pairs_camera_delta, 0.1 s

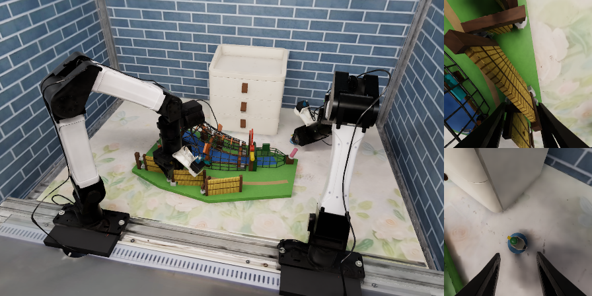R 291 -39 1133, -31 20 93, 88 -30 36, 56. L -147 70 956, -1 78 62, -60 49 -63, 52. Camera 704, 0 -79 -62

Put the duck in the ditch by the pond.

R: position x=-5 y=+0 z=+15 rotation rx=+0.6 ry=+0.5 rz=+0.8 grip=+1 | L: position x=-3 y=+5 z=+1 rotation rx=-0.7 ry=-0.4 rz=+0.6 grip=-40
